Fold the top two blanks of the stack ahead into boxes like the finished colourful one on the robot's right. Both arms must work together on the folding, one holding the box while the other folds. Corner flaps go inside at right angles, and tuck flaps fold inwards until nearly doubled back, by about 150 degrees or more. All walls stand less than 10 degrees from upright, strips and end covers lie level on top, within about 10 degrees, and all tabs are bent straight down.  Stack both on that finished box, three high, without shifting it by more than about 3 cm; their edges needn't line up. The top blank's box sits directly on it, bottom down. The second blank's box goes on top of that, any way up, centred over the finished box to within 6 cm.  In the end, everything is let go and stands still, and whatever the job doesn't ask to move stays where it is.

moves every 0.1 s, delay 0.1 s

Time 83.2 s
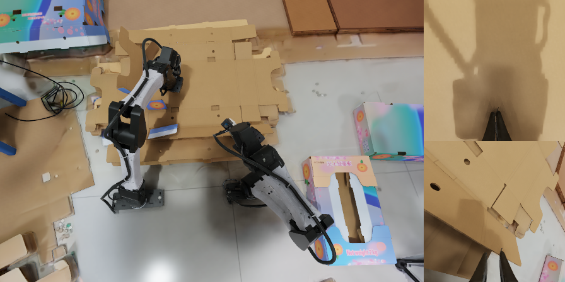C569 R542712338508571570565443550012 L467731400511593535596499473000

R507489501498507532500 L497506499
R504486503499505533500 L497506499
R503484505501504533495 L497505499
R502486506501504534495 L497506499
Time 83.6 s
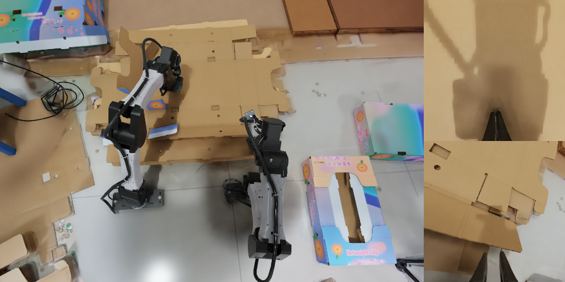C569 R552710338503573568589467531010 L467731400511593535596499473000

R502490505501504534492 L497506499
R504490504503506534500 L497506499
R502505494505502525500 L497506499
R500519485506498517500 L497505499
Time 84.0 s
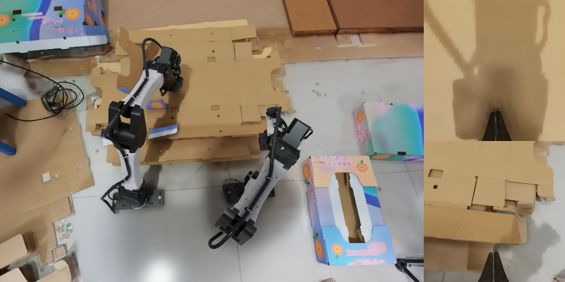C569 R559710337491574566599499515000 L467731400511593535596499473000

R495533494506494509500 L497505499
R493540507506492504500 L497505500
R492538524504493503500 L497506499
R490537533501496505500 L497505499
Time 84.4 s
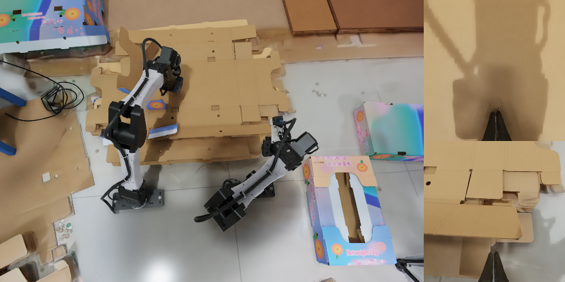C569 R561720337486570570599504516000 L467731400511593535596499473000

R490515534498500508500 L497505499
R490503529492504513500 L498506499
R489485527492506510500 L499506498
R488466531497506505500 L499506498
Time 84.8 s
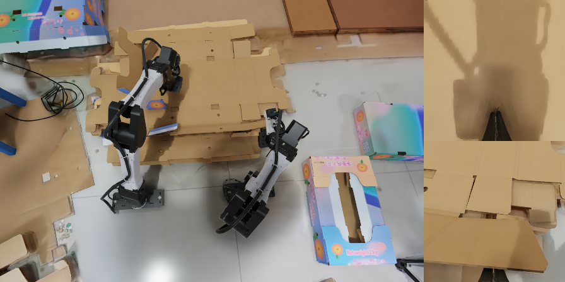C569 R558724348479569569597506523000 L466731400511593536596499473000

R492471522500506503500 L499505498
R499485511499506503500 L499506498
R503496504498505503500 L499506498
R501497503499503502500 L499506498
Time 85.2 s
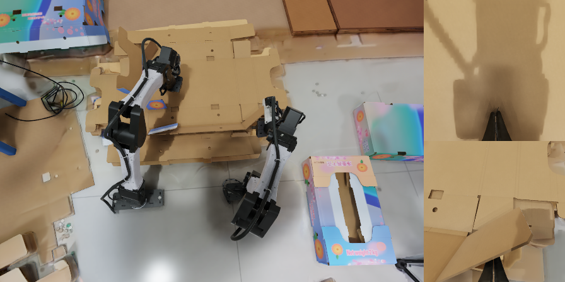C569 R555717354480569569598508520000 L466731400511593536596499473000

R500496503 L499506498
R500495503 L499506498
R500495503 L499506498
R499497502 L499505498
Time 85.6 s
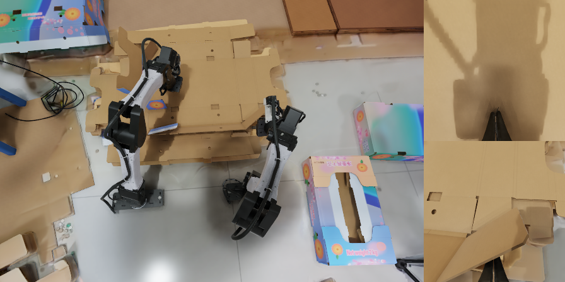C569 R556716355481569569598509518000 L466731400511593536596499473000

R499500500 L499506498
L499506498
L499505498
L499506498
L499506498
R486491506 L499506498
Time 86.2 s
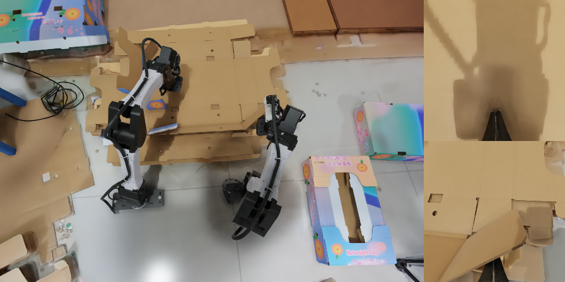C569 R556716355481569570598510518000 L466731400511593536596499473000

R473482513 L499506498
R462480514 L499506498
R461484511499505500500 L499505498
R461494503499508500500 L499506498
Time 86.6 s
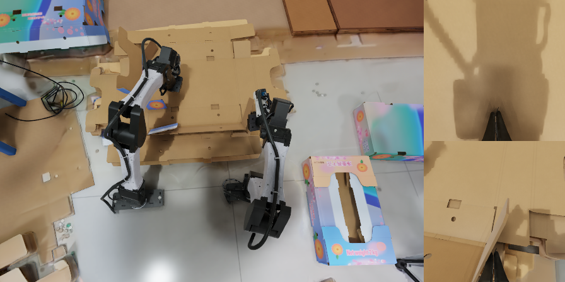C569 R544711358476569568596509525000 L466731400511593536596499473000

R463499499500509500500 L499506498
R467508492500510500500 L499506498
R470517485500511500500 L499506498
R479531477499511500500 L499506498
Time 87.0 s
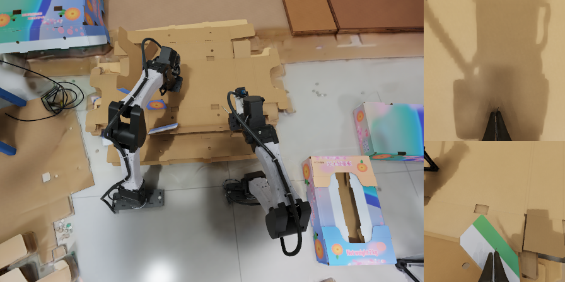C569 R526710357474569567596509528000 L466731400511593536596499473000

R486539474498512500500 L499506498
R499529483499511499500 L499506498
R507517494500510499500 L499506498
R514495510500509499500 L499505498
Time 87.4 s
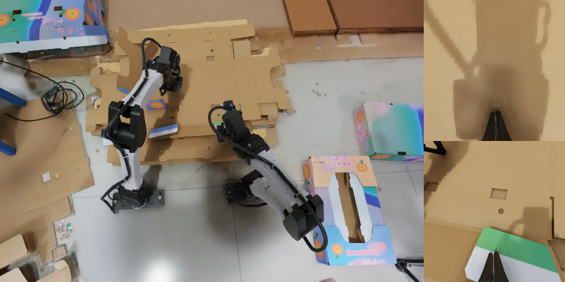C569 R518718349476570567597510524000 L466731400511593536596499473000

R516479519500506499500 L499506498
R535479526500504508514 L499505498
R551489526500500516507 L499506498
R557502521499495522506 L499505498
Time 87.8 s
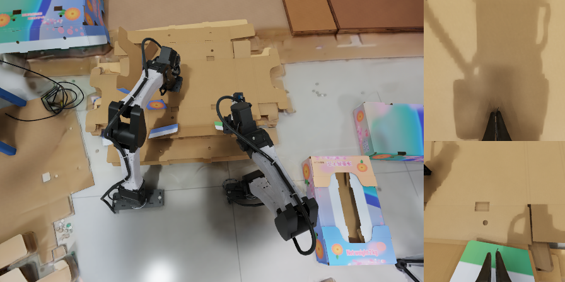C569 R529713356483569570598515510006 L466731400511593536596499473000

R547503518501488526500 L499506498
R541502519502485528507 L499506498
R541494522506485529505 L499506498
R544490523509487529508 L499506498
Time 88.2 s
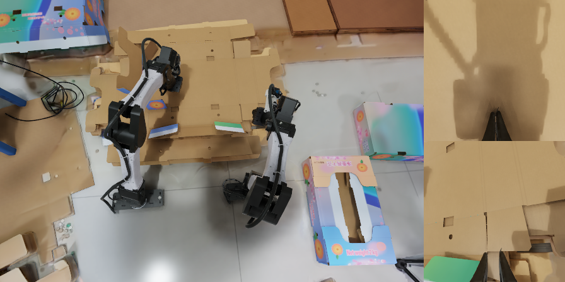C569 R554717364469568567591540501012 L466731400511593536596499473000

R547488523510489529505 L499505498
R550488524511491528507 L499506498
R555487527512494526505 L499506498
R559488528513496524508 L499506498
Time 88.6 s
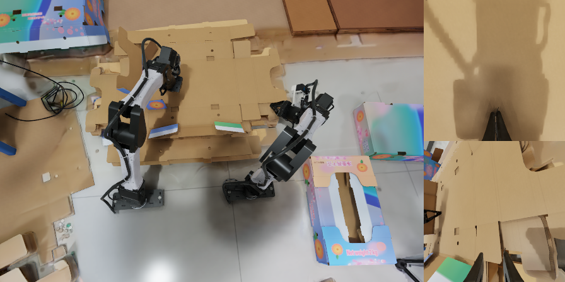C569 R573718372446555564572570501021 L466731400511593536596499473000

R563489528513498523506 L499505498
R561502526513499520506 L499506498
R559515525513500516500 L499506498
R538538516513500508500 L499506498
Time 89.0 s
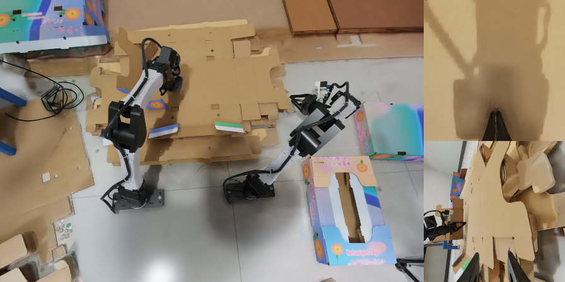C569 R593718380431535564546589501030 L466731400511593536596499473000

R521557509513501500500 L499506498
R507540502509501499500 L499505498
R500518498504501502500 L499506498
R499506497503501502500 L499505498
